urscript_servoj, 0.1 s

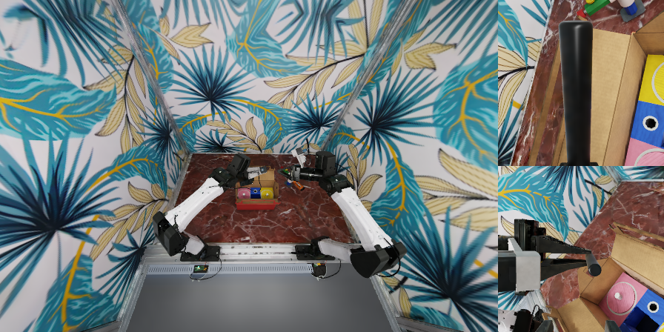R joints 14 69 73 -33 -49 19, 289 -102 363, 36 88 -31, 60 -48 -64, 33. L joints -40 84 86 -42 -1 45, 326 34 292, 58 -47 -67, -81 -24 -54, 12. Camera -105 62 890, 63 -2 -78, -1 -100 2
servoj([0.2486, 1.1984, 1.2796, -0.5732, -0.8572, 0.3384]) # right
rq_move(164) # right
servoj([-0.6920, 1.4658, 1.4981, -0.7411, -0.0096, 0.7931]) # left
rq_move(221) # left

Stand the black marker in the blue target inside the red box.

servoj([0.2469, 1.2053, 1.2801, -0.5759, -0.8473, 0.3370]) # right
rq_move(163) # right
servoj([-0.6934, 1.4539, 1.4966, -0.7206, -0.0029, 0.7830]) # left
rq_move(255) # left
